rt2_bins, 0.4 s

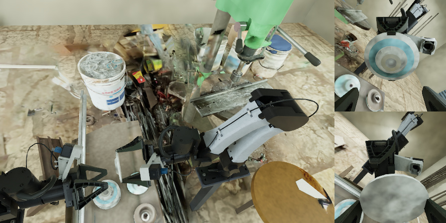R 23 -17 203, 0 100 -3, 71 2 71, 86. L 5 39 183, 1 -100 -2, -71 -2 71, 92. Camera -229 -3 739, 59 -27 -76, -28 -95 13

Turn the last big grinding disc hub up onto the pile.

0 128 128 129 128 128 128 47 128 128 128 128 127 128 0
